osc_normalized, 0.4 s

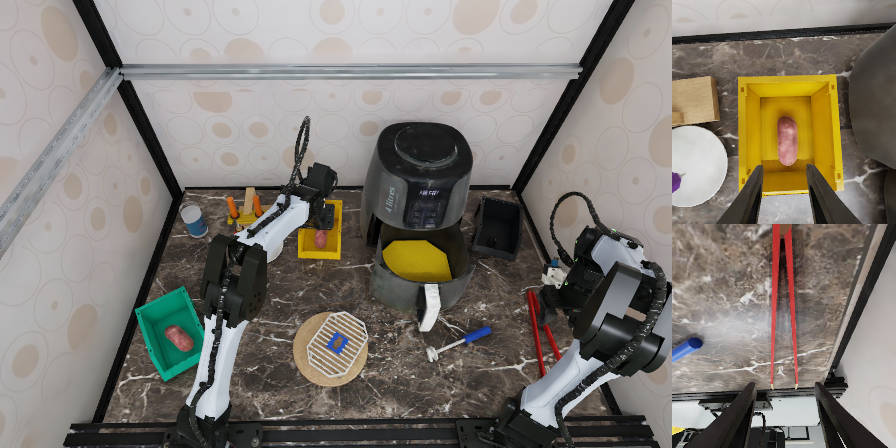R 227 -470 82, -23 2 -97, -9 -100 1, 60. L 519 93 105, 48 -6 -87, -9 -100 1, 45. Camera -121 58 884, 63 -2 -78, -2 -100 1

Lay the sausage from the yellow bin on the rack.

[-0.001, 0.001, -0.002, 0.002, 0.003, 0.000, -0.27, -0.008, 0.004, -0.011, -0.003, 0.006, -0.004, 0.03]
